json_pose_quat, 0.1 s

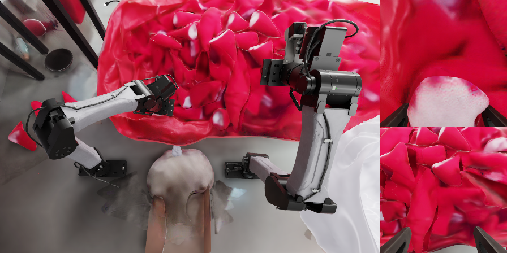R 249 -318 373, 69 -1 -73, 0 -100 0, 80. L 251 70 96, 31 -3 -95, -11 -99 -1, 89. Camera -102 -75 854, 33 2 -94, 2 -100 -1
{"right": {"position": [0.249, -0.318, 0.373], "rotation": [0.003, 0.930, -0.001, 0.369], "gripper": 0.080}, "left": {"position": [0.251, 0.070, 0.096], "rotation": [0.004, 0.986, -0.055, 0.155], "gripper": 0.089}}

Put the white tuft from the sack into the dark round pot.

{"right": {"position": [0.250, -0.318, 0.373], "rotation": [0.003, 0.929, -0.001, 0.369], "gripper": 0.081}, "left": {"position": [0.250, 0.070, 0.095], "gripper": 0.078}}
